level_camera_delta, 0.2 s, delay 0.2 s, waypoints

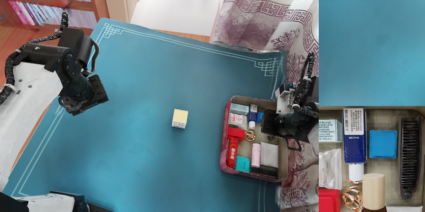R 332 609 215, 6 95 30, 98 0 -22, 19. L -186 545 259, 2 99 14, 90 -8 43, 50. Camera 699, 0 91 42, 100 0 0

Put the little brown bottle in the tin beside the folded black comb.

R511488497507499498494 L500500500500500500499
